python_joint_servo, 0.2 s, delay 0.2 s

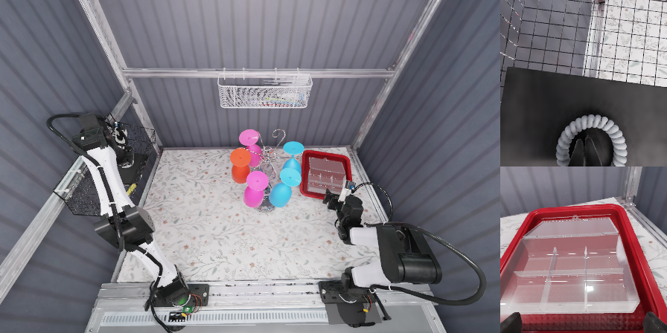R joints -3 83 17 48 8 6, 368 -350 92, 92 -20 -33, -23 -97 -6, 92. L joints 29 111 134 -80 2 24, 394 519 304, 49 24 -84, 13 -97 -21, 0. Camera -126 54 878, 64 -1 -77, -2 -100 0
right.servo_j([-0.055, 1.456, 0.288, 0.834, 0.142, 0.104])
right.gripper.move(0.092)
left.servo_j([0.510, 1.933, 2.335, -1.402, 0.032, 0.427])
left.gripper.move(0.000)

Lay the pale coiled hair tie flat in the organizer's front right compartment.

left.servo_j([0.503, 1.917, 2.286, -1.390, 0.029, 0.419])
